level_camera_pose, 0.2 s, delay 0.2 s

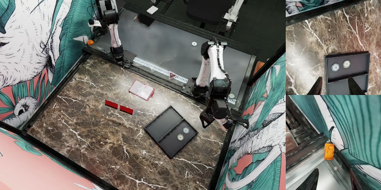R -368 1067 1073, -73 64 -25, -40 -9 91, 53. L 342 980 324, -2 92 -39, -74 -28 -61, 45. Camera 1150, 0 89 45, 100 1 0
R408767518427564475460491591053 L585745331498592461426472439045

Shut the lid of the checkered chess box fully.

R409768514428562468461502592054 L585745330497592460426471439046
